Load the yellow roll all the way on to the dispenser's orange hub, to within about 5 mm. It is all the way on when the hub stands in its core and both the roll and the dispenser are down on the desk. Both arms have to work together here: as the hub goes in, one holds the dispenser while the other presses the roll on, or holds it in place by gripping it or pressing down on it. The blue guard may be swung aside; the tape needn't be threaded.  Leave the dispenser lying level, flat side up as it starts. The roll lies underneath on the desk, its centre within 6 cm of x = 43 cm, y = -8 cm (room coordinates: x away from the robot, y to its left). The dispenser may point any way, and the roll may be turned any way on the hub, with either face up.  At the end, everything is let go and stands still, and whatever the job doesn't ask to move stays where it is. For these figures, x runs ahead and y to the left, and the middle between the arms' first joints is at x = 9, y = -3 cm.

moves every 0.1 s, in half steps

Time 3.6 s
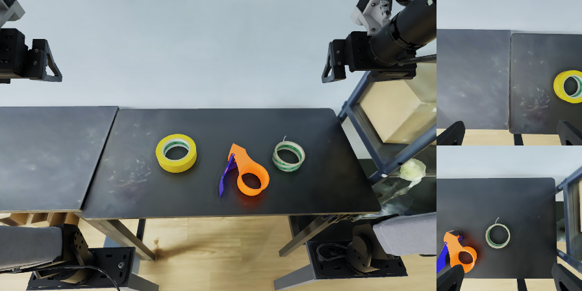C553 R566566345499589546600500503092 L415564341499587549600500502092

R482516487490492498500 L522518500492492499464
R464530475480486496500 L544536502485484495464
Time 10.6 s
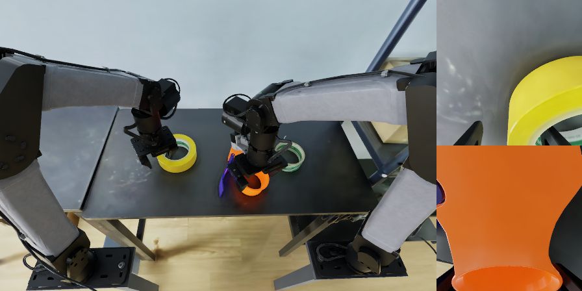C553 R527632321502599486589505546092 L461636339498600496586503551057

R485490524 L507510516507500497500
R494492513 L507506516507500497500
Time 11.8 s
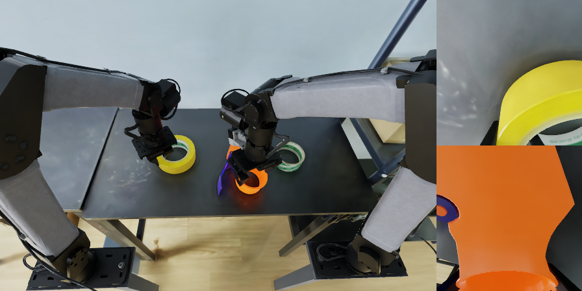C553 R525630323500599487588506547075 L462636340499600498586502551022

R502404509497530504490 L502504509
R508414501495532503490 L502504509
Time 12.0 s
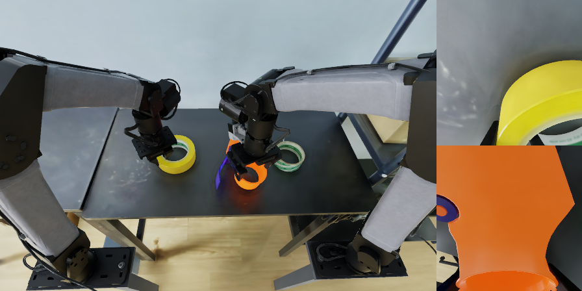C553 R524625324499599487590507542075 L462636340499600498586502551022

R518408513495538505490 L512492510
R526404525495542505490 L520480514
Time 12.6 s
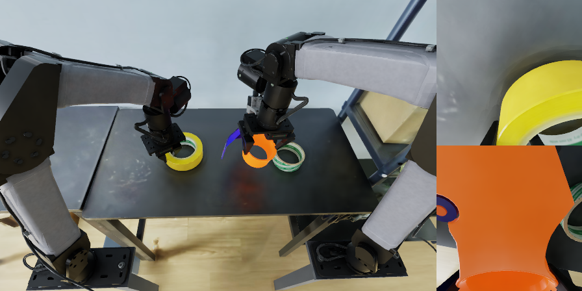C553 R530613334492599488598510516075 L469635343499600498586502550022

R538468558497538506490 L565464520
R533482555495538505490 L570468519
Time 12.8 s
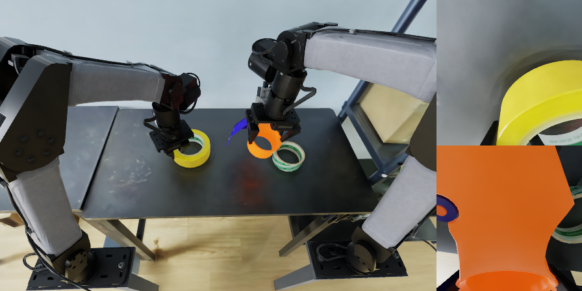C553 R533611340489599489599512508075 L475633344500600498587501550022

R532490557493538505490 L578472520
R529490552493540505490 L580478521
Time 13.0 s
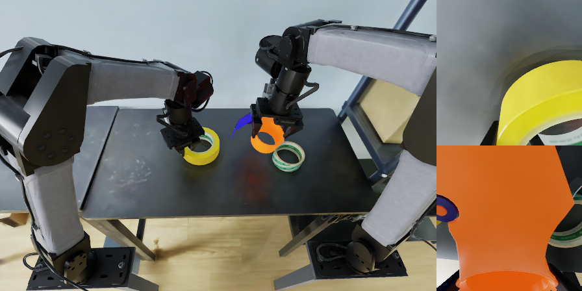C553 R535612345487599489599512498075 L482633346500600499587501550022

R524486547495540505490 L580482521
R519486540495538505490 L576484518
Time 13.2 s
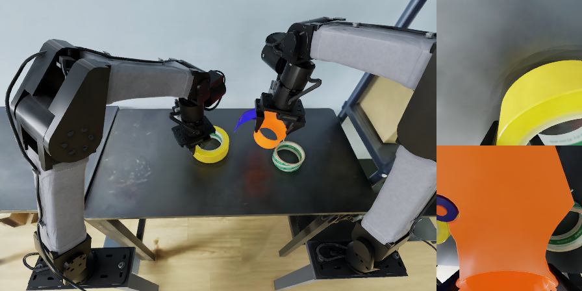C553 R538612348486598489599513490075 L489633348500600499587501550022

R516486537495544507490 L576490518
R516486537494550509490 L574494518
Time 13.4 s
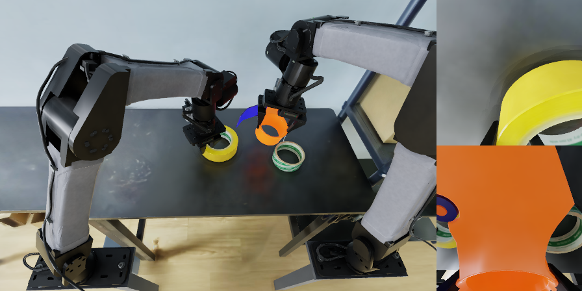C553 R539612351484598490597514480075 L496635350500600499587501550022

R509486526496556509490 L560500515
R500484520498560510490 L547504511
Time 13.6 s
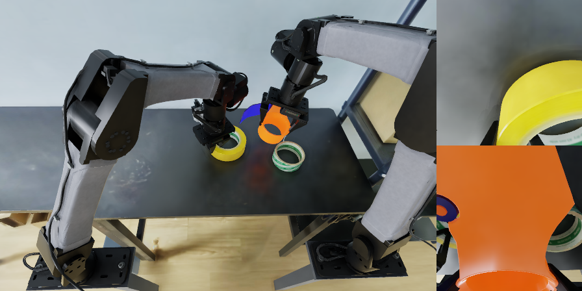C553 R540612352482598490594514468075 L502636352500600499586501550022

R493484515500560510490 L526506505
R492484509500562512490 L518514503
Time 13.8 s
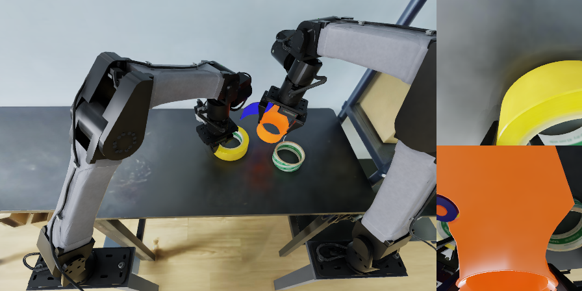C553 R540613353480598491589514456075 L503636352499600498586501551022

R497480506500564512490 L512512502502498500520
R498472510504564513490 L510512502502500500520
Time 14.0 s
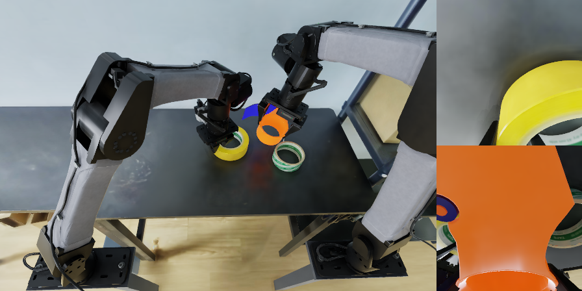C553 R540614353478597492582514444075 L503637352499600498586502552032

R498468512506564511490 L510500502502500500518
R498470512506564511490 L508480503
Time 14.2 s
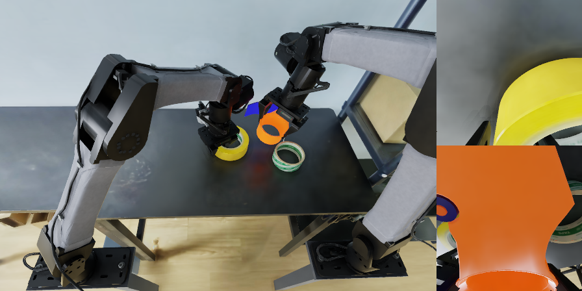C553 R539614353476597495573515434075 L504638351499600498586502551041

R483472515506550511490 L505450507
R468474519506534509490 L503426505
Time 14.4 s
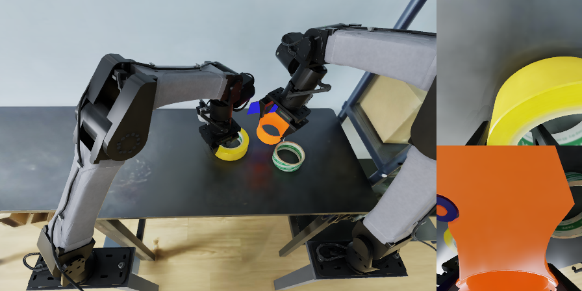C553 R539613353475597498565515426075 L505635353500600499586500551041

R451476522507520507490 L494408497503500494500
R439476523507512507490 L484396489506500491500
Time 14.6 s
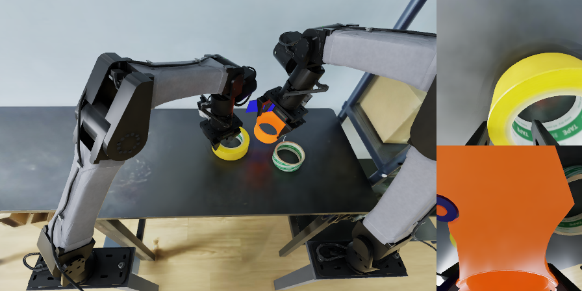C553 R536613354474597499562516423075 L506632353501600500586500551042

R436478527507508505490 L480390486508500487500
R427486533505508505490 L469390482514500480500
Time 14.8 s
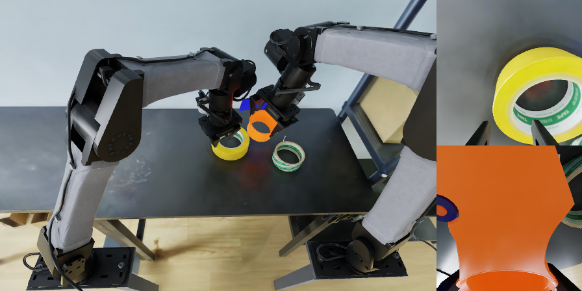C553 R531612355473596500562517424075 L505626352504600502586496551042

R425490533503508505490 L458410476514500478500
R431492532504508503490 L461436479512502480500
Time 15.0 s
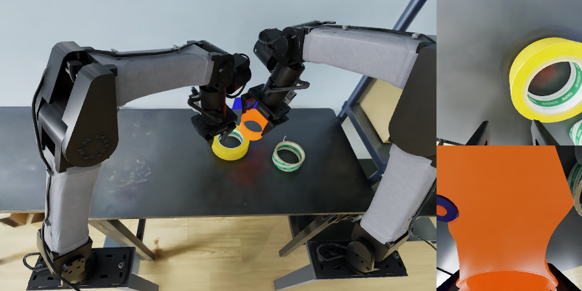C553 R525613357473596499562517424075 L501621347506600502585494552042

R440492528506508503490 L482468501517502475500
R449492525506508503490 L495490515520502471500
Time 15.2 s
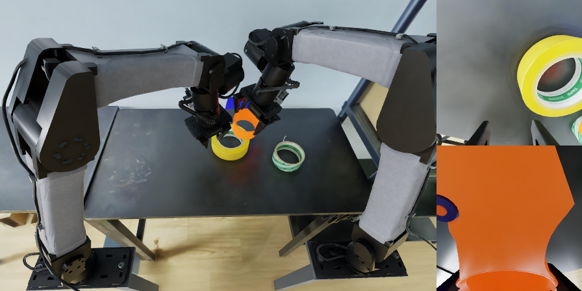C553 R522614358473596499562517424075 L499620346508600503585491552042

R455494526506508503490 L499500518521502471500
R467492524506508501490 L508486524521502473500
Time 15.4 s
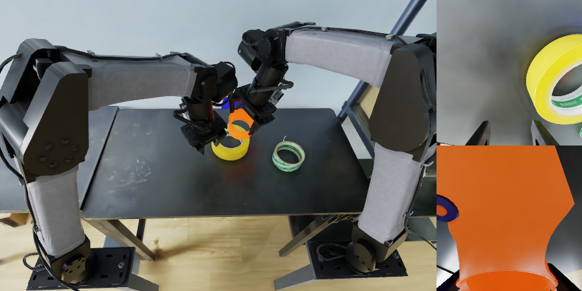C553 R518615358473596499562517423075 L497625344511599504584489552042

R474494522506508501490 L515476531520502477500
R478494520506508501490 L516470533520504481500
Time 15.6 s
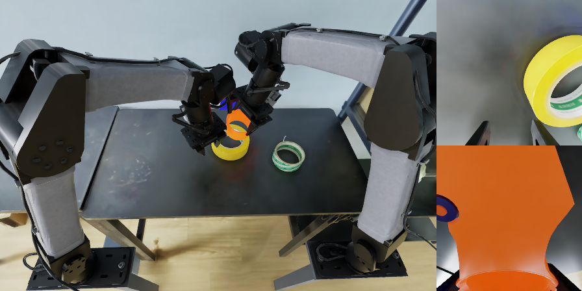C553 R517615358473596498561516423075 L498626345514599506584485552042

R476494522508506501490 L509474526515504484500
R475494524508506501490 L504478521513502486500
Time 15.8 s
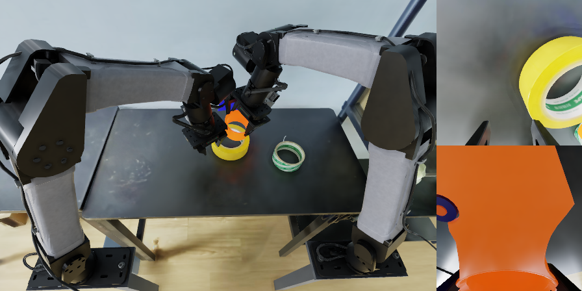C553 R516616358473596498561516422075 L499626346516599507584483551042

R478496522508504501490 L503476519512502488500
R482498523508504501490 L503470519512502490500
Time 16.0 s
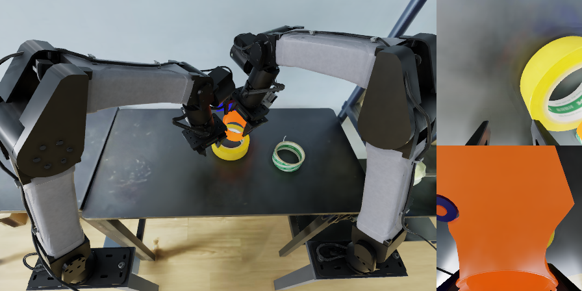C553 R514617359473596498561516422075 L499628346516598507584483551042

R486500522508506501490 L502466521512502490500
R488496520508506501490 L501464518512502490500
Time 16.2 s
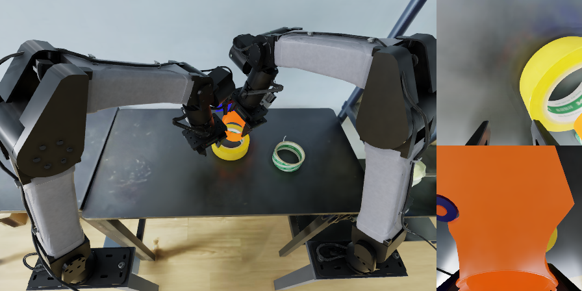C553 R514618359472596499561516422075 L499628346516598507584482551042

R491492519508504501490 L501464518512502490500
R491492515506504501490 L501466518510502490500
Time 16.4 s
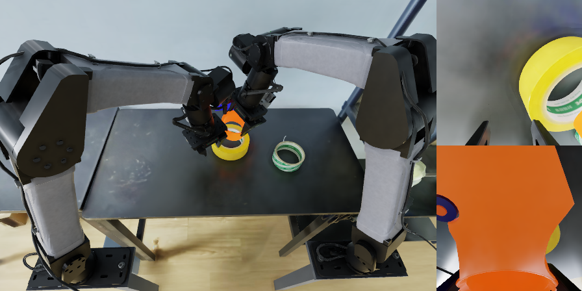C553 R513618360472596499561517422075 L499628346516598508584482551042

R494494513506504499490 L501466518510502490500
R494494513506504499490 L499466518510502490500
R494494513506504499490 L499466516510502492500
R494494513506504501490 L499466518512502492500
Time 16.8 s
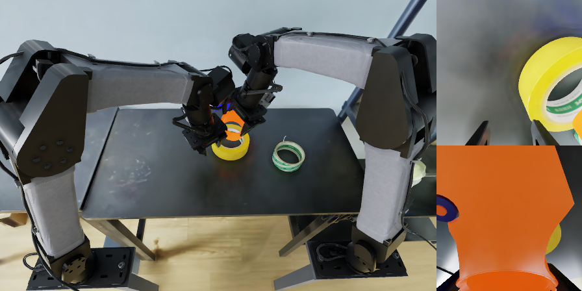C553 R513618360472596500561518422075 L499628346517598507584482551042

R496494513504504501490 L499466516510502492500
R496494511504504499490 L499466516510502492500
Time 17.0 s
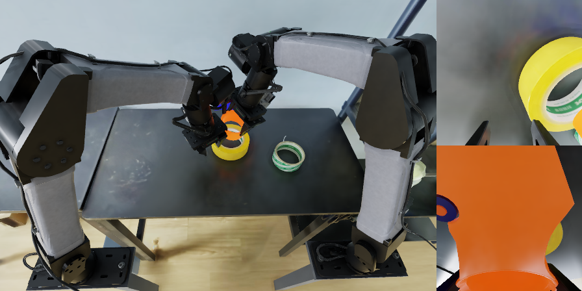C553 R513618360471596500560518422075 L499628346517598507584482551042

R496494511 L499466516512502492500
R496494511 L501466516512502492500
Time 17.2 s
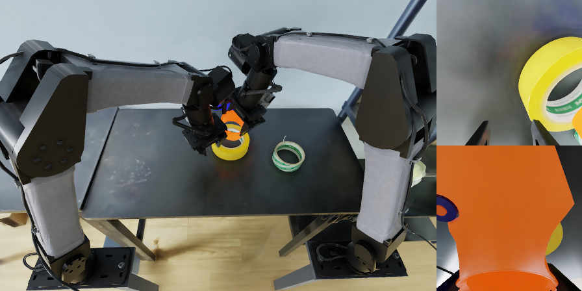C553 R513618360471596500560518422075 L499628346517598507584482551042

R496492511 L499466516510502492500
R498490512 L499466516510502492500
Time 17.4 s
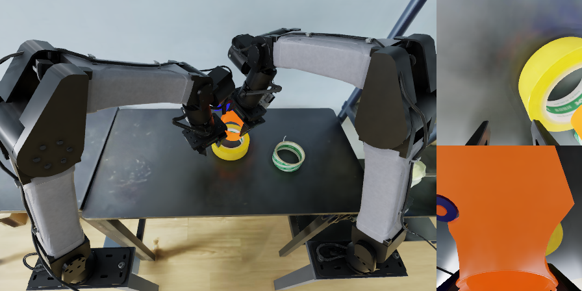C553 R513618360472596499560517422075 L499628346517598508584482551042

R498490512506502499490 L499466516510502492500
R498490512506502499490 L499466516512502492500
R498490512 L499466516512502492500
R498490512 L501468516510502492500
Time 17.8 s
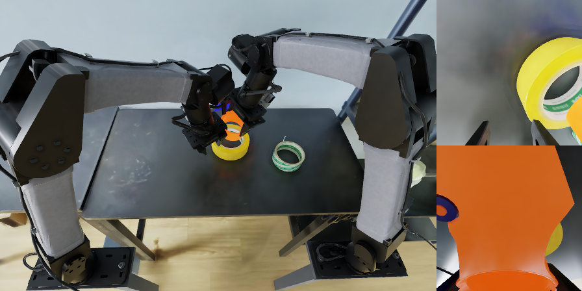C553 R513618360472596500560517422075 L499627346518598508584481551042

R498490512 L499474514509502494500
R496490511 L499476514507502493500
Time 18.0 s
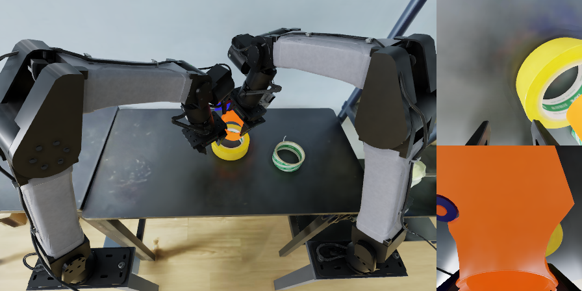C553 R513618360472596500560518422075 L499626346518598509584480551042

R496490509 L500476512507502493500
R497494508 L500476512507502493500
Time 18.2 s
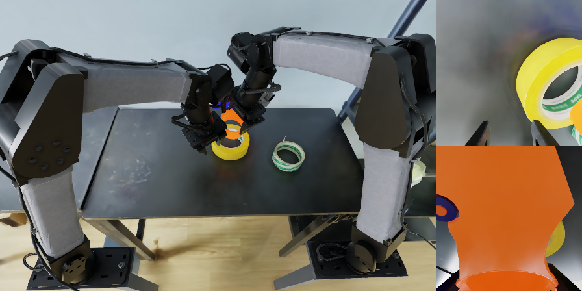C553 R513617361472596501560518422075 L499626346518598509584480551042

R499496504 L500476512507502493500
R499496504 L500476512507500493500
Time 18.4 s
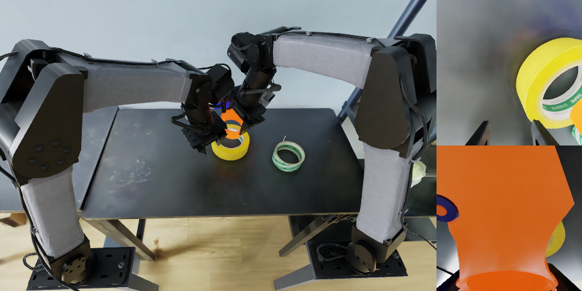C553 R513617361472596502560518422075 L499626347518598509584480551042

R497496504 L500476512507500493500
R497496504 L500478510507500493500
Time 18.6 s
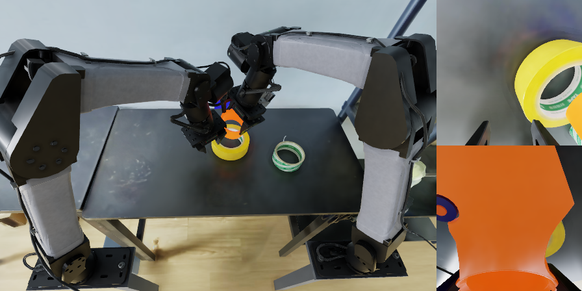C553 R513617361472596502560518422075 L499625347519598510584479551042

R497496504 L501482508505502495500
R497496504 L501484506505502495500
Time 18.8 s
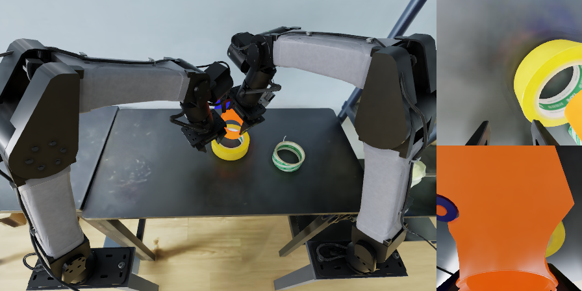C553 R513617361472596502560518422075 L499625347519598510584479551042

R499496504 L501484506505502497500
R499496504 L501484506505500497500
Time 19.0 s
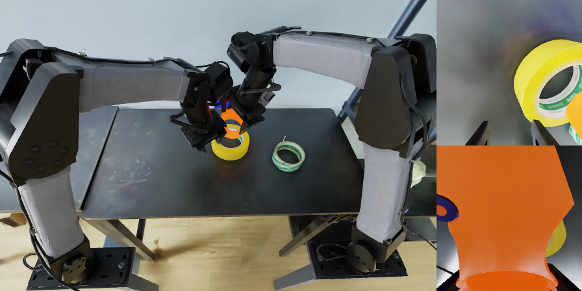C553 R513617361472596502560519422075 L499625347519598510584479550042

L501484506505500497500
L501484506505500497500
L501484506505500497500
L501484506505500497500
R499504494 L497492514507500493500
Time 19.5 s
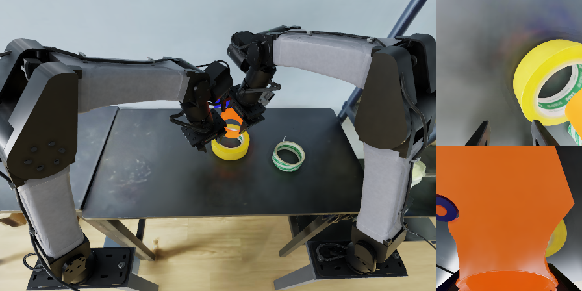C553 R513617361472596502560519422075 L499625347519598510584478550042

R498508487 L492500519508500491500
R498508487500500498490 L493506515505500493500
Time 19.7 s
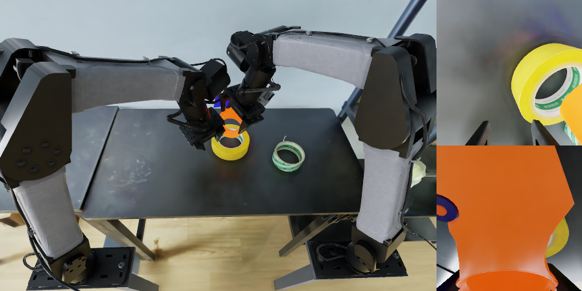C553 R512617361472596503560520422075 L498624349521597512583476551042

R499514484 L498514510503502494500
R503518482499498496490 L505514505503504494500
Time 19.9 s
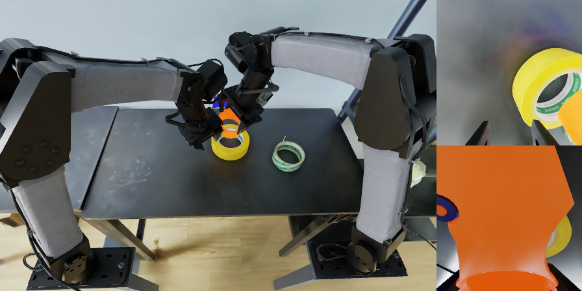C553 R511617361472596503560520422075 L498625349522597513583475550042

R507522483 L506518503503504494500
R507518483 L504516503503502494500
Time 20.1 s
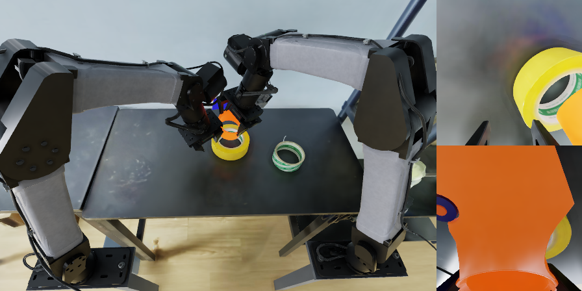C553 R511618360473596503560520423075 L498627349523597513583474550042

R507518485 L505516505503502494500
R507518485 L505516505503500494500
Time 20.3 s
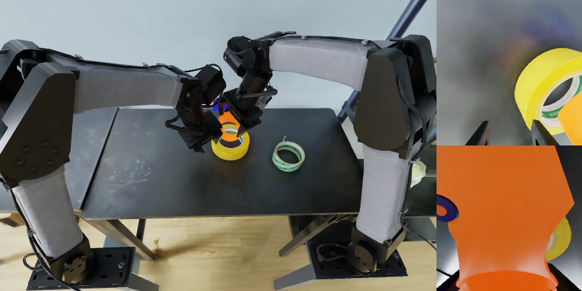C553 R511620360473596503560519423075 L498628349523596513583473550042

R506516487 L505512505
R506512487 L503508505
